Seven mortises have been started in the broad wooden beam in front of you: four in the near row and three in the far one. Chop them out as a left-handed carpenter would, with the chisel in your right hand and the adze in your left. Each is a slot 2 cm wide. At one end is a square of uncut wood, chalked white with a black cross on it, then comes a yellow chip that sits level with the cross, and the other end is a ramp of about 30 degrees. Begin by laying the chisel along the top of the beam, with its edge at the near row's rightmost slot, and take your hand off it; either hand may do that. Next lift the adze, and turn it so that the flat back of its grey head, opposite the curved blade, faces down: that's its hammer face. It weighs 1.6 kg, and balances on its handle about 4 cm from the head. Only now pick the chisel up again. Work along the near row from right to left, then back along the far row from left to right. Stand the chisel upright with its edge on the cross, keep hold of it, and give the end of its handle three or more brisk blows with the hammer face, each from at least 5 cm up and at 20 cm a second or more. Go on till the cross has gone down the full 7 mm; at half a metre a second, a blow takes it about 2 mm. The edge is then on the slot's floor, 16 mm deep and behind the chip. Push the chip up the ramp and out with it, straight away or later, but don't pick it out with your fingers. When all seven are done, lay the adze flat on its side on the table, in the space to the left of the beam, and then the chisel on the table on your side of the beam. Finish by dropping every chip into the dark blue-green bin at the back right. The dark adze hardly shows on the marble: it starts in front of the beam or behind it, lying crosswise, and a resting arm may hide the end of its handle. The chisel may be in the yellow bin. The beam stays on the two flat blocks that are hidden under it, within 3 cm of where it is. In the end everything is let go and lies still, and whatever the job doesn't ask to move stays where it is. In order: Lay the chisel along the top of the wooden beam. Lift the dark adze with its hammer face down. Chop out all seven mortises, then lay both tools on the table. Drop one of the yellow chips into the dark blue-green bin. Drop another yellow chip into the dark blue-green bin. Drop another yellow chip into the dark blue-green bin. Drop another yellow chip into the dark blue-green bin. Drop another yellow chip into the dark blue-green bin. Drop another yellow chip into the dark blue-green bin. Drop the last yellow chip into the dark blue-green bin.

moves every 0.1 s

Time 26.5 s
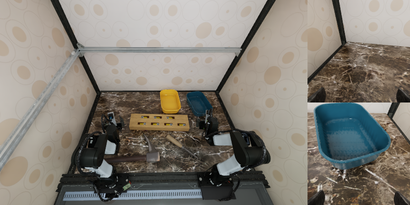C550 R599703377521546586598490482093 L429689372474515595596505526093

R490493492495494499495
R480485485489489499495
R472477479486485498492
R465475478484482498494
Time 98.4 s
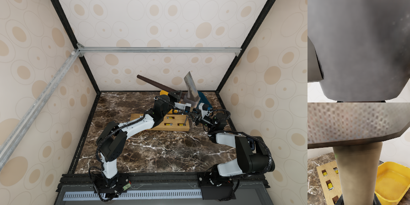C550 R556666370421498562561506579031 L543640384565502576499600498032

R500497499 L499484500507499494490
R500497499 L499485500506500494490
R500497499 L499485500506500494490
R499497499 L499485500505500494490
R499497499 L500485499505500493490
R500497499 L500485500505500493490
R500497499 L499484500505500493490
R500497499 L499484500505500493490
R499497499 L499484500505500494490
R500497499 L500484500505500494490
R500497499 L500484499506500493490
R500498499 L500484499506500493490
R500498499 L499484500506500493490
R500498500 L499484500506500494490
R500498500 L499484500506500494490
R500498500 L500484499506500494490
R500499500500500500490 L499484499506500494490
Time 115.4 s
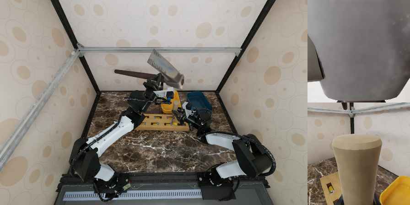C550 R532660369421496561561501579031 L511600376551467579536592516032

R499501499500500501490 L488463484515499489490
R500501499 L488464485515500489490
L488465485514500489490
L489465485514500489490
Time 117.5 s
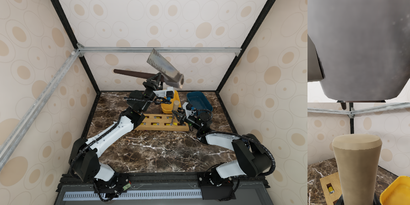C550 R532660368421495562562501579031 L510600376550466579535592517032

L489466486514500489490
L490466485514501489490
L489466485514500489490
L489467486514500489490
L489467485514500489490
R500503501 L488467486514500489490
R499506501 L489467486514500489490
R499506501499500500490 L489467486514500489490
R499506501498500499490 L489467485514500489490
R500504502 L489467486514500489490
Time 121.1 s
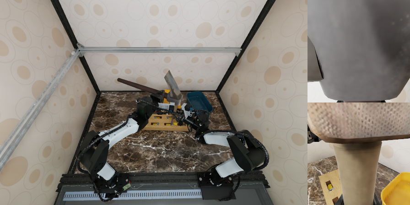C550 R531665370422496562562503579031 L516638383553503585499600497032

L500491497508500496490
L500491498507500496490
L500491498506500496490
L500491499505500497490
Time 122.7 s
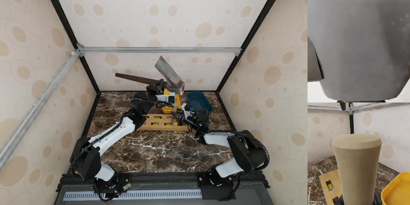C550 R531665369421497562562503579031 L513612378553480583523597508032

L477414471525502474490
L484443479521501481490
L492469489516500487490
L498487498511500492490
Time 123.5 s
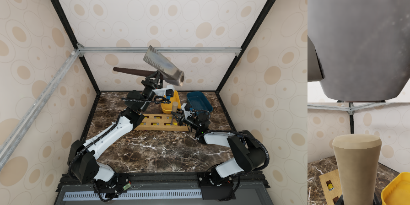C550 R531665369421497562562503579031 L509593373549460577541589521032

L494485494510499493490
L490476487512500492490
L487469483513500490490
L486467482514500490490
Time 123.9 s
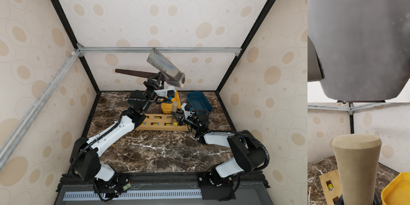C550 R531665369421497562562503579031 L511598376550464579538591517032

L486467482514500490490
L486466482514500490490
L486463482514500489490
L485461482515500489490
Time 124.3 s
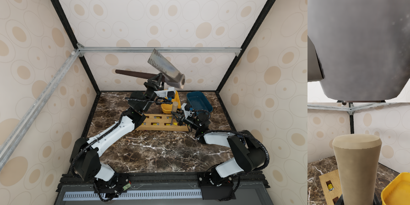C550 R531664369421496562562503579031 L512600376551465579537591517032

L485460482515500488490
L485460482515500488490
L499505500506497501490
L517592524491494525490
L522639530483494537490
L519622527485495532490
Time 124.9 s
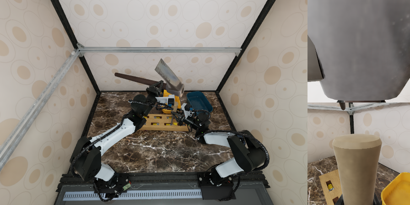C550 R531664369421496562562502579031 L513614377553477582522597513032

L514582521490497521490
L507528512500499506490
R500496500 L501481505510499496490
R500497500 L502481505511499497490
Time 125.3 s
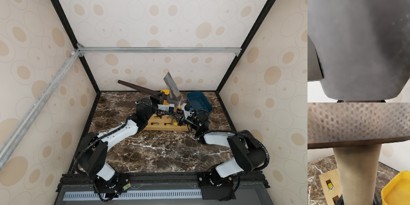C550 R531665370422498562562503579031 L516640381555504584501600494032

R499497500 L502481505511499497490
R499497500 L501481505510499496490
R500497500 L501482505510499496490
R500496500 L501482505509499495490
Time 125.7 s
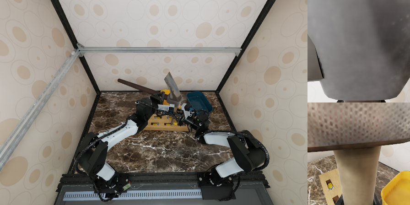C550 R531665370422498562562503578031 L516639381555503583499600497032

R500497500 L501482504508499495490
R500497500 L500483504508498494490
R499497499 L499483503507498494490
R498497499 L499483501507499494490
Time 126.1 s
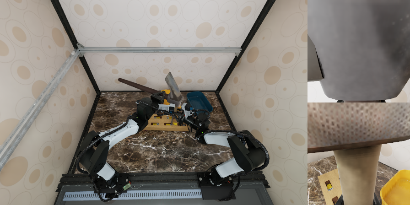C550 R532665370423498563563505577031 L517639382555502583500600498032

R498497498503498500490 L498483500507499495490
R498497498503498500490 L498483500507499495490
R498497498503498500490 L498483500507499495490
R498497498503498499490 L498483500507499495490
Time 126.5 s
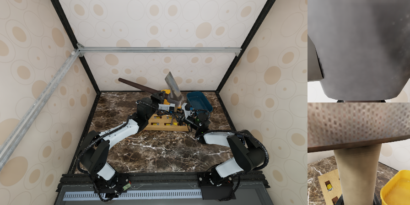C550 R532665370423497563563505578031 L517639382555501583500600498032

R498500498 L498483500506499495490
R498502499501499499490 L498483499506499495490
R498502499 L498483499506499495490
R498502499 L498483499506499495490
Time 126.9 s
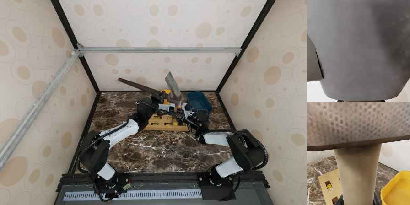C550 R531665370422497563563504578031 L517639382555501584500600499032

R498502499 L498483499506499495490
R498502499 L498483499506499495490
R498502499 L498483499506499495490
R498502499 L498483499506499495490
R498502499 L498483499506499495490
R499502499 L498483499506500495490
R499502499 L499483499506500495490
R499502500 L493432491515501481490
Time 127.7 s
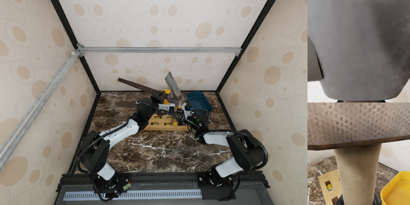C550 R531665370422497562562504578031 L517639382554501584500600499032

R499502500 L473340466531504456490
L473341466531505456490
R503503503497502501490 L475346465531506458490
R507510506493504500490 L477362462530507463490
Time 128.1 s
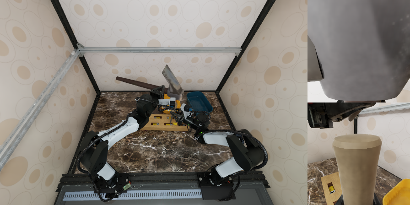C550 R529663368419493558559498581031 L516628384550493586510599502032

R507512506492504500490 L478381461528507468490
R507512506493504500490 L479393461526507471490
R505511505493503500490 L480395461526507472490
R504511504493503499490 L480396461526507473490
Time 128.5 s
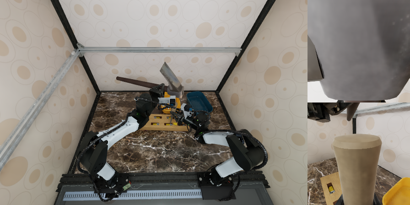C550 R529663369420493559560499580031 L515626384550490586514599503032

R503510503494502499490 L480398462526506475490
R503507502496501499490 L465360446535507464490
R502503500 L467377452532506467490
L472402461528504472490
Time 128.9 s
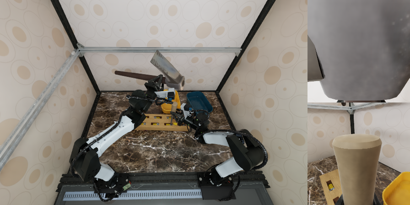C550 R530665370421497561561503579031 L511600376551469580535593515032

L480436472523502480490
L489469485516500487490
L499494497510500494490
L505509505505499498490
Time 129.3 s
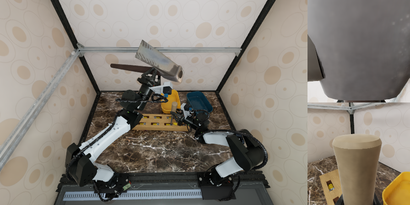C550 R530665370421497561561504579031 L505584369546451574547584527032

L506512507504499499490
L505511506504499499490
L502506503505499498490
L498497497507499496490
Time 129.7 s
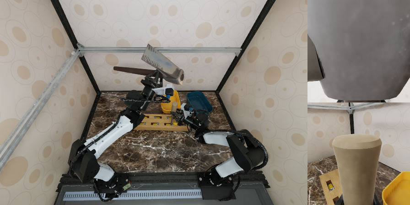C550 R530665370421497561561504579031 L509593374548458577543588521032

L493483490509500494490
L487470484512500491490
L484460480514500489490
L484457479515500488490
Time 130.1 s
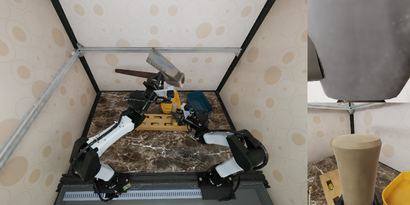C550 R530665370421497561561503579031 L511598376550463579539590518032

L484457479515500488490
L499505499506497501490
L519598525490494527490
L524649532482494540490
L521633529483495535490
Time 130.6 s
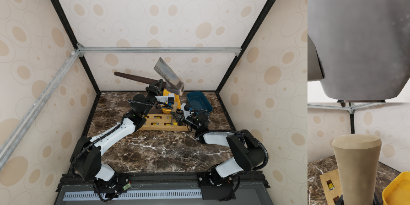C550 R530665370421497561561503579031 L514620379553482583517598510032

L516592522487497523490
L506533509498499508490
R499498500 L499481501510499497490
L499480501511499499490
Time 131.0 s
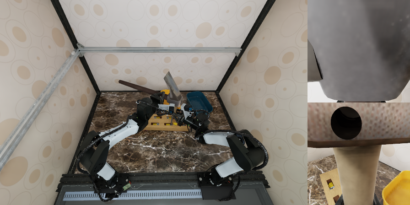C550 R530666369421498561561503579031 L516641382554504584502600494032

L499480500511499498490
L499481501510499498490
L499482501509499497490
L499482501508499496490
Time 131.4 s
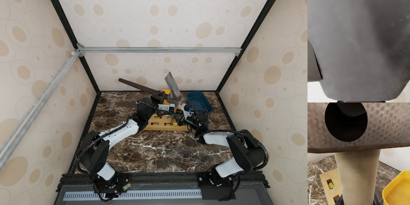C550 R530666369421498561561503579031 L517640382555503584499600497032

R500498501 L499483501507499495490
L498483501507499495490
L498483501507499495490
L499483501507499495490
L499483501507499494490
L499483500507499494490
L499484500506499494490
L499483500506499494490
L498483501507499494490
L498483501507499494490
L498483501507499494490
L499483500507499494490
L499483500507499494490
L499483500507499494490
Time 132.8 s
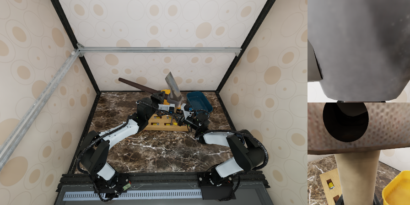C550 R530666370421498561561504579031 L517639382555502584499600498032

L498483500507499494490
L498483500506500495490
L499483499506500495490
L499483499506500495490
L493434493514501482490
L476347470529504458490
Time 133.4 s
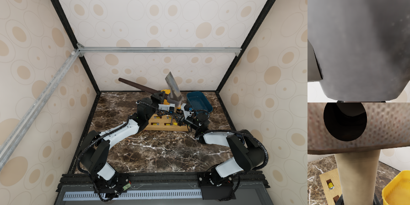C550 R531666370421498562562504579031 L517639382554502584499600498032

L476349470529504458490
L476352470530504460490
L477360468531504463490
R500503501 L478372467530504467490
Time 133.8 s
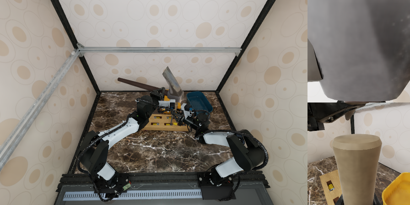C550 R530665369421496561561503579031 L516633384552497585508600499032

R500503501 L478378467529505469490
R500503501 L479379466529505470490
R500503500 L479381467529505471490
R500503500 L479387467529504473490
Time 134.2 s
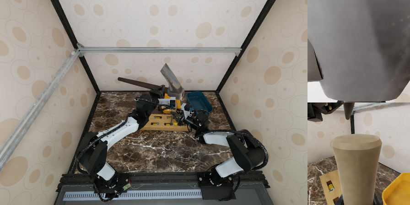C550 R530665370421496561561503579031 L516628383552493585514599500032

R500503500 L480400469527503476490
R500503500 L469375456533504468490
R500503500 L473398463529503472490
R500503500 L479422472525502476490
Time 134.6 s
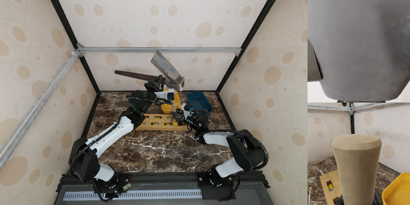C550 R530665370421496561561503579031 L512604377552473581530595512032

R501503500 L485448480521501482490
R500503500 L492471489515500488490
R500502500 L498488496511500493490
L501496500509500495490
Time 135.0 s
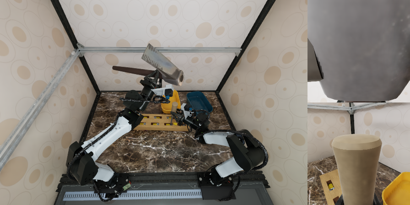C550 R530665370421497561561503579031 L508591372548459577541588522032

L501496500508499495490
L500496500508499495490
L500494499509499495490
L497490495510500494490
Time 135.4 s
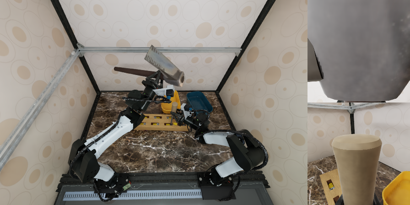C550 R530666370421497561561503579031 L510595374549461578540590520032

L493483491511500493490
L489474486512500491490
L487466484514500490490
L486462483515500489490
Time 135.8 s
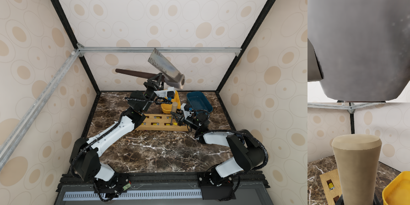C550 R530666370421498561561503579031 L511600376551466579536592517032

L486462483515500489490
R498499500 L486462483514500489490
R495498499501499500490 L486463483514500488490
R496498500 L486463483514499488490
R497498500 L486463483514499488490
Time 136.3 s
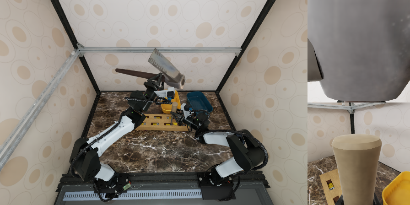C550 R530666370421497561561503579031 L512600376551466579536592517032

R497499500 L486463483514499489490
R497500500 L486463483514499489490
R497500500 L486463484514499488490
R497500500 L486463484514500488490
R497499499 L486463484514500488490
R498498499 L486463483514500489490
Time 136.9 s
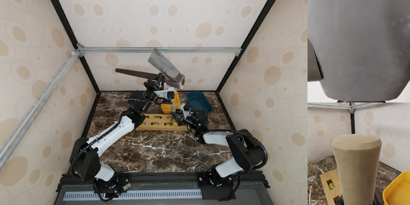C550 R530666370421498561561503579031 L511600376551466579536592517032

R499498500 L486463484514500489490
R500498501 L486463484514500489490
R500498501 L487463484514500489490
L487464484514500489490
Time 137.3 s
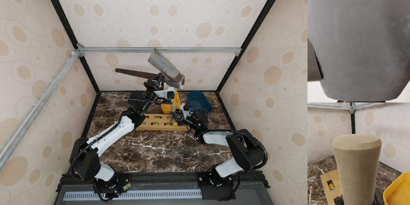C550 R529665370420497560560503580031 L511600376551465579536592517032

L487464484514500489490
L487465485514500489490
L488467486513500489490
L489468486513500489490
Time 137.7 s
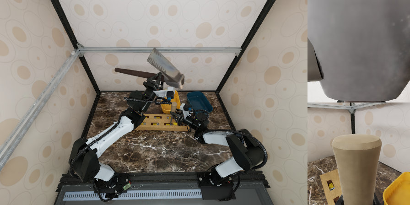C550 R529666370421497561561503579031 L511599375550465579537591518032

L489469487513500490490
L489468487513500490490
R496499499500499501490 L481468485514499490490
R492499499500498501490 L474468484514498491490
R489499499500497501490 L468468482515497491490
R489499500500497500490 L465466481515497491490
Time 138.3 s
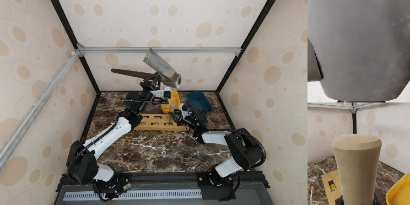C550 R527666370419498559559503581031 L505599375548464580536591519032

R489498499500497500490 L466466479516498492490
R489498499500497501490 L469468479516499493490
R489498498500497501490 L472471480515500494490
R489498497500497501490 L475474481515500495490
